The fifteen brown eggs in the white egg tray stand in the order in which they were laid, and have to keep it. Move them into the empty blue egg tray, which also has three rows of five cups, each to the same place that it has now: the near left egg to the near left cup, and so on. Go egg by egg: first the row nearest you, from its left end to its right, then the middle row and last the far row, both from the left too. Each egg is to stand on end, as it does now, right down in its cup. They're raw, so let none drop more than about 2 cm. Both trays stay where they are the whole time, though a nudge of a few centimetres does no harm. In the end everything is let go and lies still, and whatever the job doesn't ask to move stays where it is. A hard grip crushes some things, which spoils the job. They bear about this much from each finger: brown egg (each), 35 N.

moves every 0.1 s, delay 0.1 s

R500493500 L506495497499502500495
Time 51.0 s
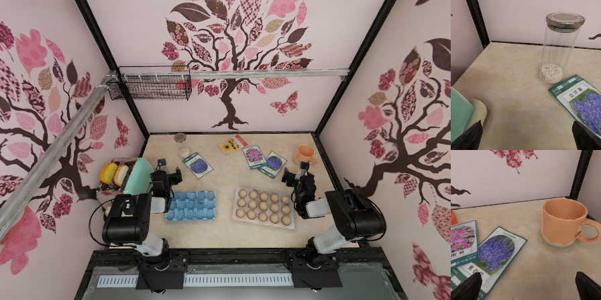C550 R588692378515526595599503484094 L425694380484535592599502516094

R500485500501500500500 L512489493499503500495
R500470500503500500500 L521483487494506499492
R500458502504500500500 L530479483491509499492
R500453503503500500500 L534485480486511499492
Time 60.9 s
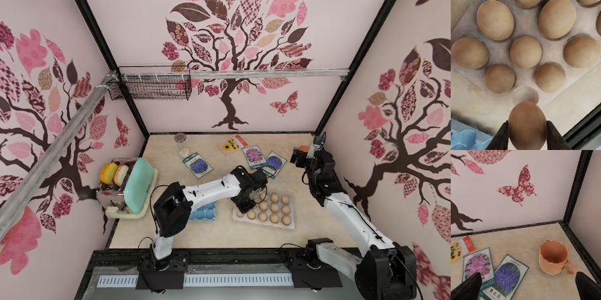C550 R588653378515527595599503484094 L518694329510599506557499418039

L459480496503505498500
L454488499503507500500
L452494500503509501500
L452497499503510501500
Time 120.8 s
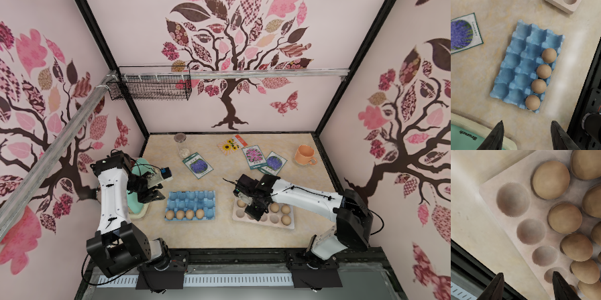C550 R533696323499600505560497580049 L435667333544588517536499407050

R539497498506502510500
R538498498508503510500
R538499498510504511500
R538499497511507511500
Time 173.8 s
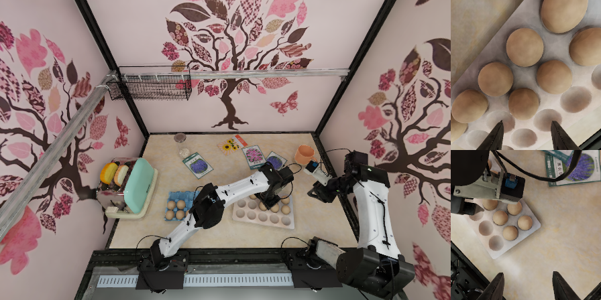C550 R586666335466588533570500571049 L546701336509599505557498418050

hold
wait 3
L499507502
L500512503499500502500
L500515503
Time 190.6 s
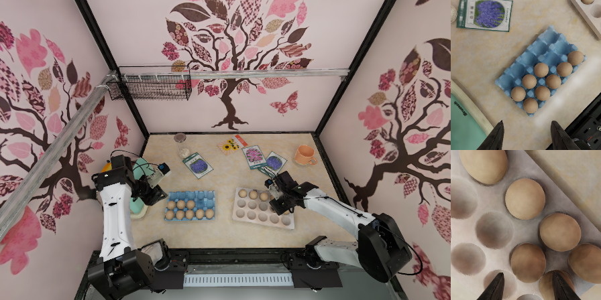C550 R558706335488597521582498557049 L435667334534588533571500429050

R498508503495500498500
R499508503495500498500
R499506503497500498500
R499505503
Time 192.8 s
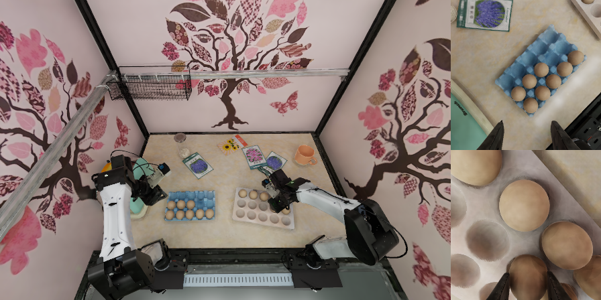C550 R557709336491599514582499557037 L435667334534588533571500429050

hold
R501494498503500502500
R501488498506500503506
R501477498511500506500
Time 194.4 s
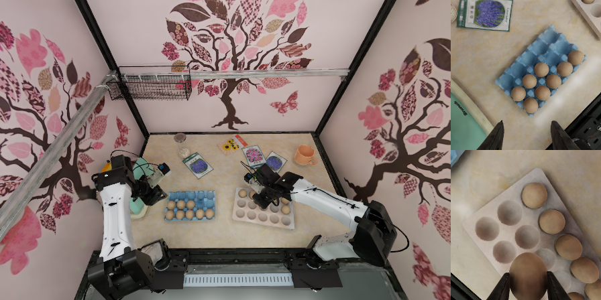C550 R531691337479596520569500573037 L435667333533588533571500429050

R462498503495501495500
R461499502496502495500
R461499502497502495500
R462499503497503495500
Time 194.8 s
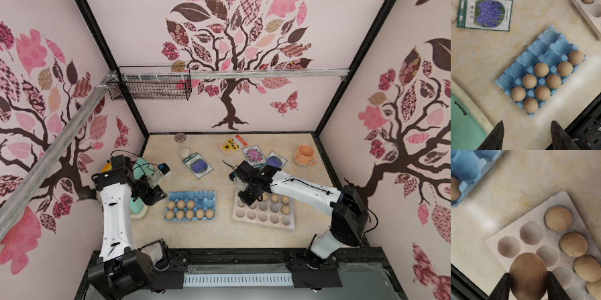C550 R519691338482597515567501574037 L435667333533588533571500429050

R462500503498503495500
R463501503499504496500
R463502502499504496500
R463502501499505496500
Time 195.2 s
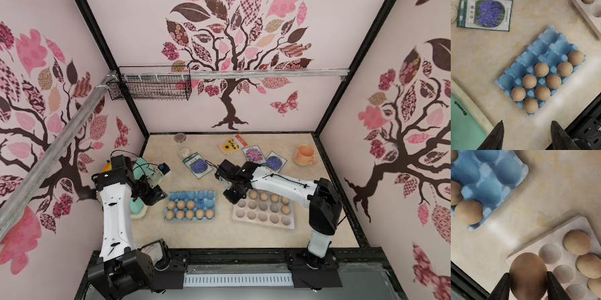C550 R505690339484598512567502574037 L435667333533588533571500429050

R462501502500505497500
R462502502500506497500
R463503502501506498500
R463503502501506499500
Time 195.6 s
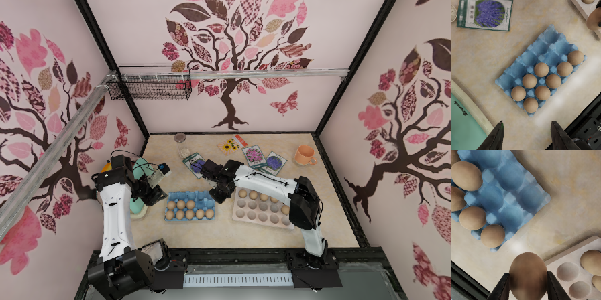C550 R491690339485598512568502573037 L435667333533588533571500429050

R465504501502505499500
R478504501501504499500
R480505501502502500500
R482506502502501500500
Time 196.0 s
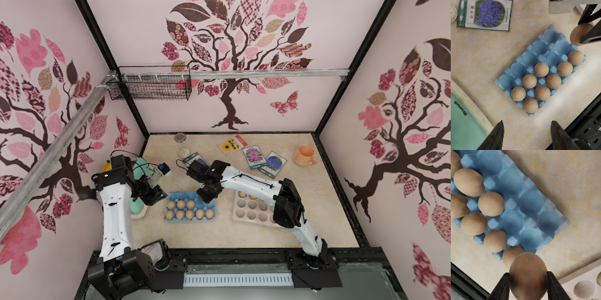C550 R479690340483598513570503572037 L435667333533588533571500429050

R477505503503501501500
R481506502
R487509501502501500500
R491511502
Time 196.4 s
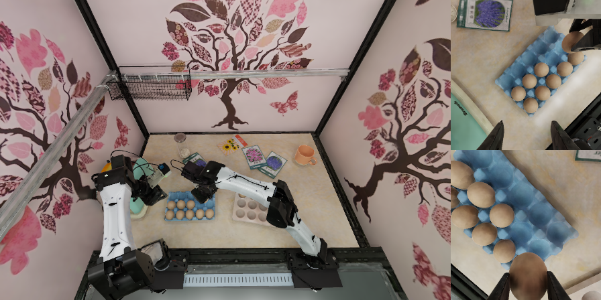C550 R473690340480597514569504572037 L435667333533588533571500429050

R490512503
R488512503502501500500
R488511503
R488510502
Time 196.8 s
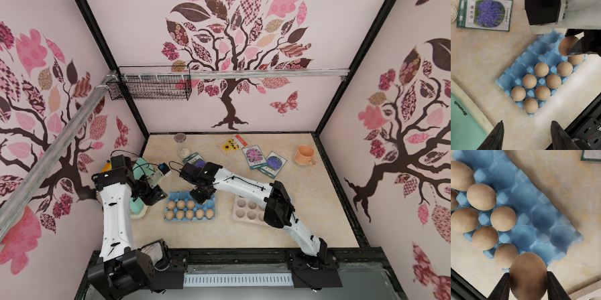C550 R472693340481597513569503573037 L435667333533588533571500429050

R487509503
R489508503
R492507503
R495506503
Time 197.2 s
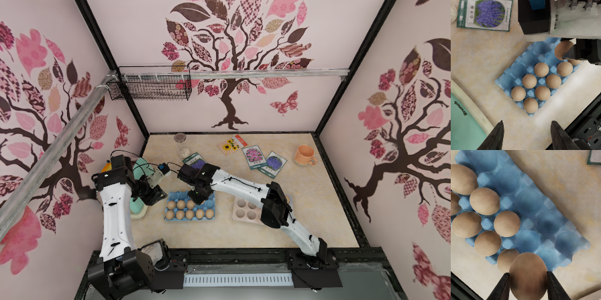C550 R469694340480597514568504573037 L435667333533588533571500429050

R497505502
R497504502
R497505502
R497505502
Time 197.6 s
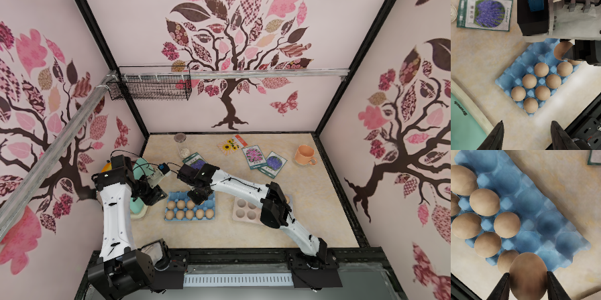C550 R469694340481597514569503573037 L435667333533588533571500429050

R497504502
R497501502
R497499502
R498497501
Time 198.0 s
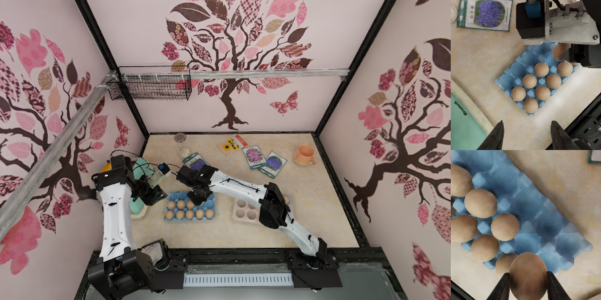C550 R468696340481597515569502572037 L435667333533588533571500429050

hold
hold
hold
R499508500499499498500
R498516500499499497500
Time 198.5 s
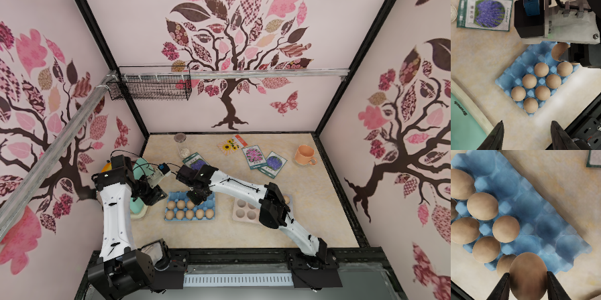C550 R468695341481597516570502572037 L435667333533588533571500429050

R499524500498499496500
R502527499497499494500
R502523499498499495500
R502518499498499496500
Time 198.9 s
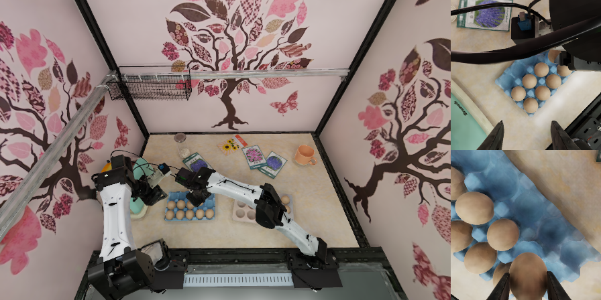C550 R467703341484598514570501572037 L435667333533588533571500429050

R502513499499499497500
R502510499
R502511499499499498500
R502513499499499497500
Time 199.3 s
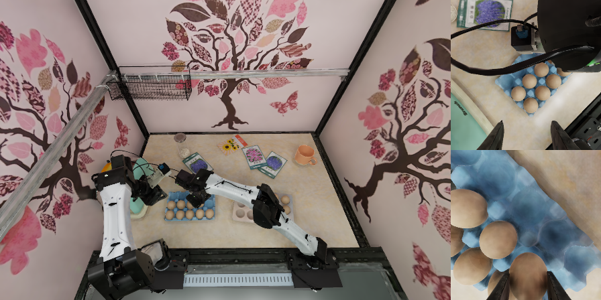C550 R467705341485598514570500572037 L435667333533588533571500429050

R503515498498499496500
R504514498498499496500
R504509498498499497500
R504503498
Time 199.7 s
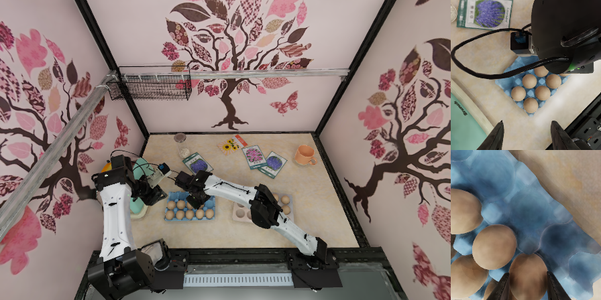C550 R467709341487598513570500572037 L435667333533588533571500429050

R503501499
R503501498
R503502498
R504503498
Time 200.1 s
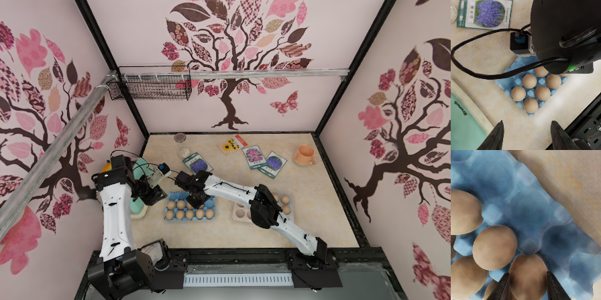C550 R467708341487598513570500572037 L435667333533588533571500429050

R504503498
R503503499
R502502499
R501502499
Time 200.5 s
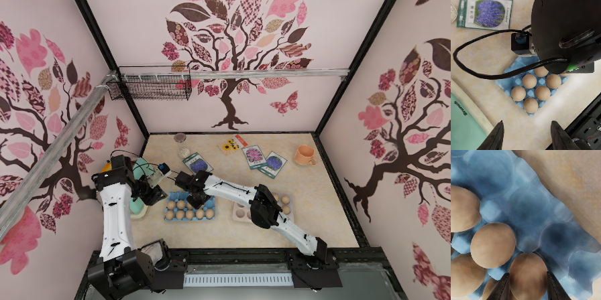C550 R467709341488599512569499572037 L435667333533588533571500429050

R501502499
R501502500
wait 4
R501500500500500500514
R501500499500500500512
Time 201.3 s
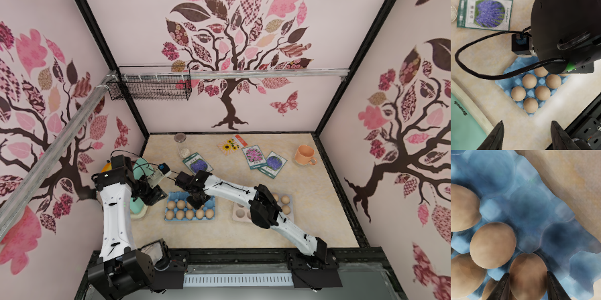C550 R467709341488599512569499573039 L435667333533588533571500429050

R501500500500500500507
hold
R500490500501500502500
R500481500502500503500
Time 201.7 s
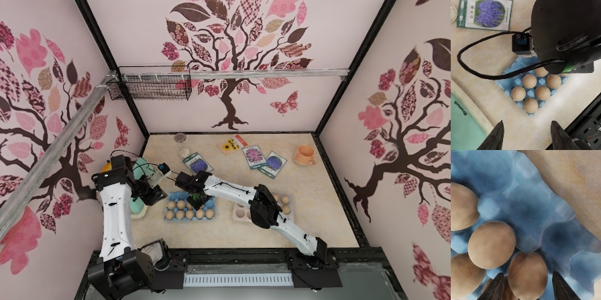C550 R468710341489599512569499573049 L435667333533588533571500429050

R500466500503500506500
R498449501504501509500
R509442501504501509500
R518441501504502508500
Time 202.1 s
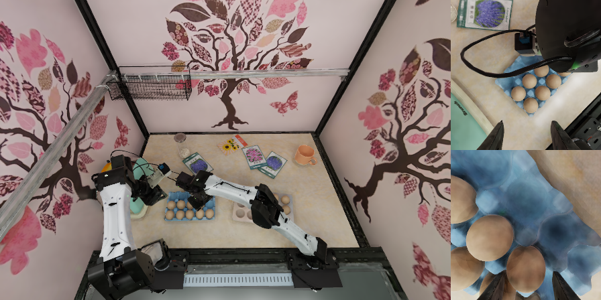C550 R469707340489599512569499573049 L435667333533588533571500429050

R531454499502500504500
R535468501501498501500
R538481503501496499500
R539486504501495499500
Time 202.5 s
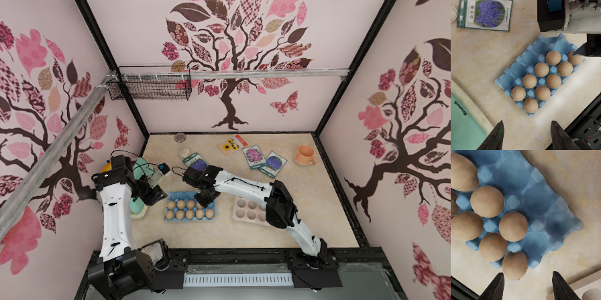C550 R479697338490599512568499573049 L435667333533588533571500429050

R538486502501494500500
R536483502502494502500
R534481502502495504500
R535482502502495504500
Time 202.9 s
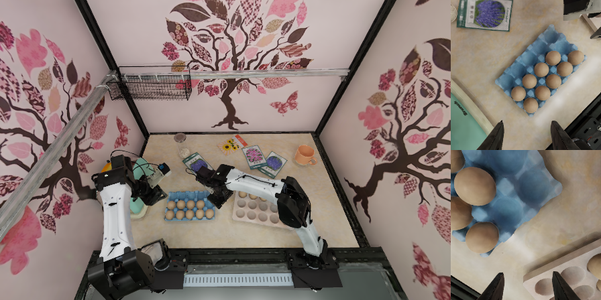C550 R495698337497600508565496576049 L435667333533588533571500429050

R535484502502495504500
R536486502502495504500
R536488501502496504500
R536488501503496505500
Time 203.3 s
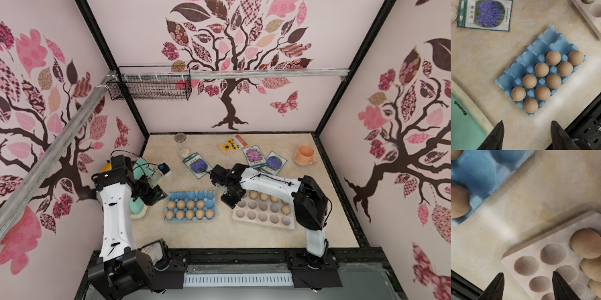C550 R509697336498600507562496578049 L435667333533588533571500429050

R536489501503497505500
R536489501504497506500
R535490502504498506500
R536491501504498506500
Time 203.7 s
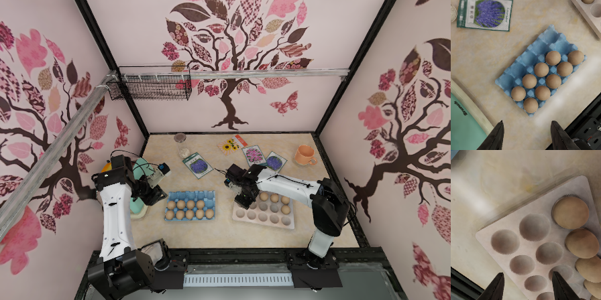C550 R523697335498600507561496579049 L435667333533588533571500429050

R536491501505499506500
R536492501505499506500
R536492501506500507500
R536493501507501507500
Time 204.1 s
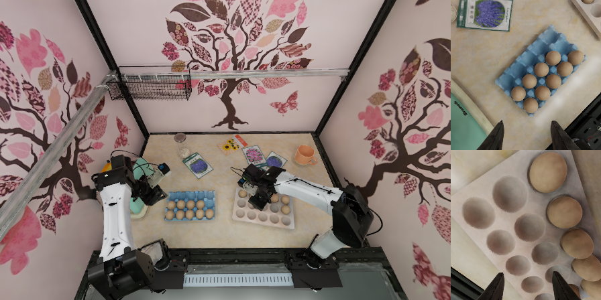C550 R537697334496600509562496578049 L435667333533588533571500429050

R536494500508502507500
R535494500509502507500
R535495501509505507500
R535495502509507506500
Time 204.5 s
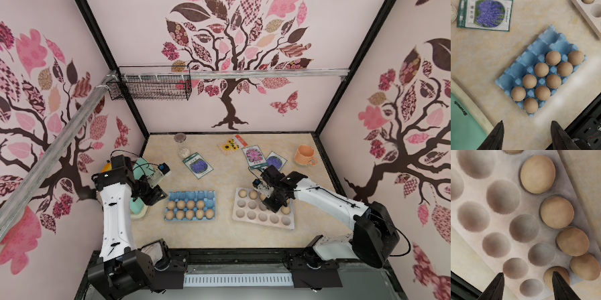C550 R552697333493599514566494575049 L435667333533588533571500429050

R522495503508505505500
R518495503507506505500
R517496503506507504500
R519497502505509504500
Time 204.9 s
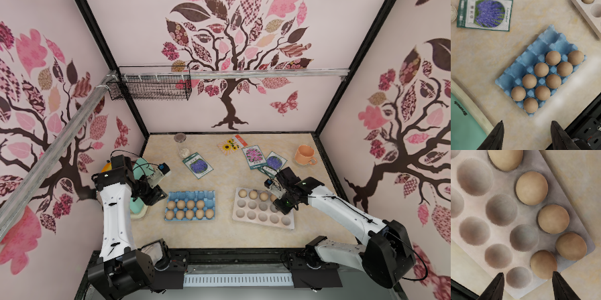C550 R561697332492598520572492569049 L435667333533588533571500429050

R515496503505508503500
R509499503503505502500
R506502503500504501500
R506504503499504501500
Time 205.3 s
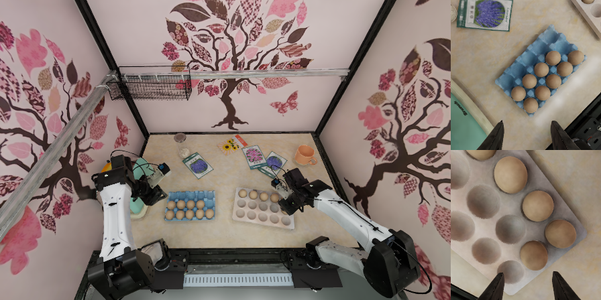C550 R567697332493597522578492562049 L435667333533588533571500429050

R505505503499504501500
R504505502499503501500
R504505502499503501500
R504505502499503501500
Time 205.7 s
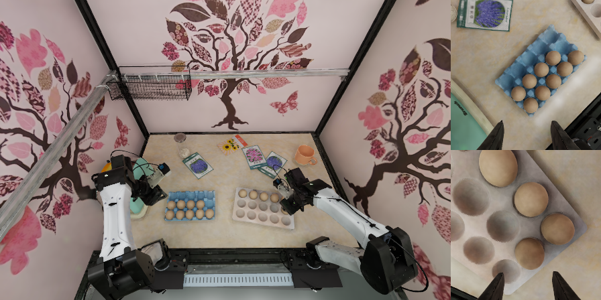C550 R570700332495598518580493559049 L435667333533588533571500429050

R502503502
R500501502
R498499503
R498498503
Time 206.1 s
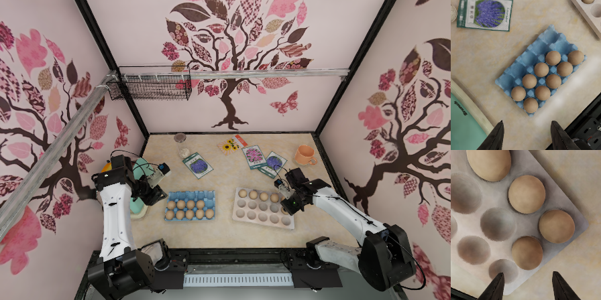C550 R571701332496599517581493558049 L435667333533588533571500429050

R498499503
R498499503
R498499502
R499498502
R499498501
R500498501
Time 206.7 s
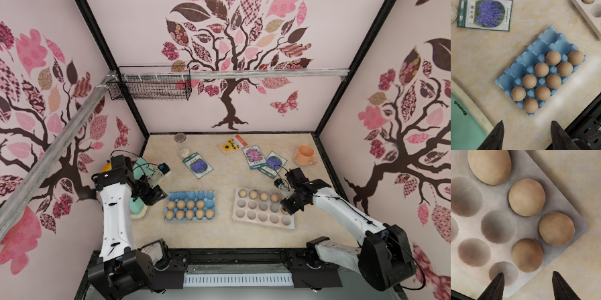C550 R570701332495598517582494558049 L435667333533588533571500429050

hold
hold
hold
hold
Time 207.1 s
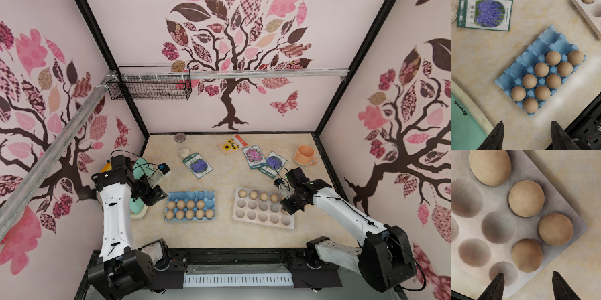C550 R570701333495598518582494557049 L435667333533588533571500429050

R500507500495501498504
R501512500492501497500
R501514501491501496500
R500511503492501497500
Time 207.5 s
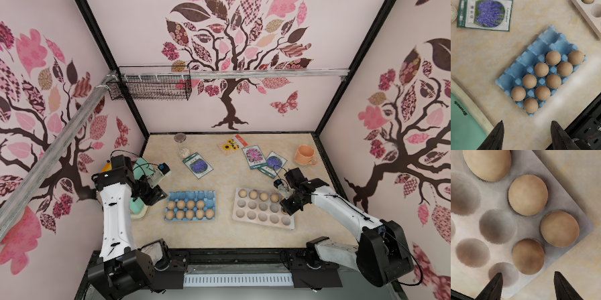C550 R571704332496599513581496558052 L435667333533588533571500429050

R499507505494501498500
R499505506495501498500
R499505506495501498500
R499506505495501498500
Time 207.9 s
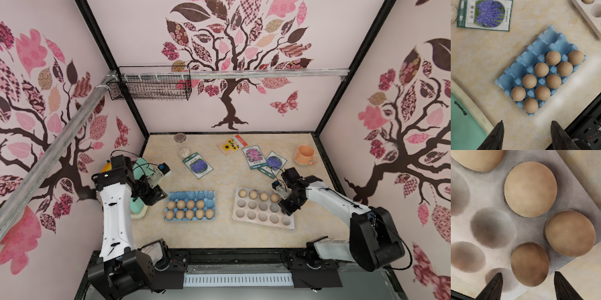C550 R571707332499600505582498558052 L435667333533588533571500429050

R499504505496501498500
R499503504497501499500
R499501504
R499500504
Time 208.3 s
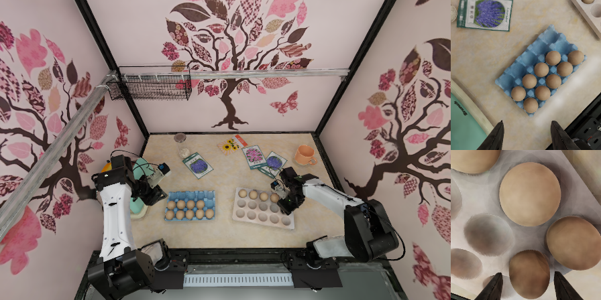C550 R571709332500600501582499558052 L435667333533588533571500429050

R499499504
R499499504
R499499504
R499499503
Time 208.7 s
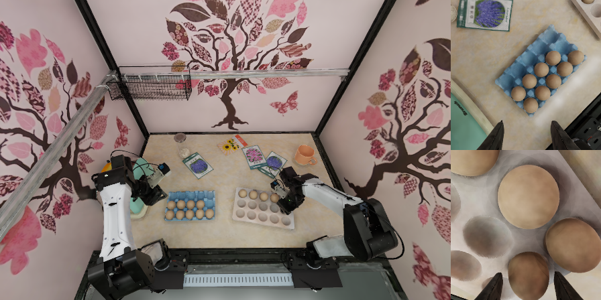C550 R571710333500600501582499558052 L435667333533588533571500429050

hold
hold
hold
R501500498
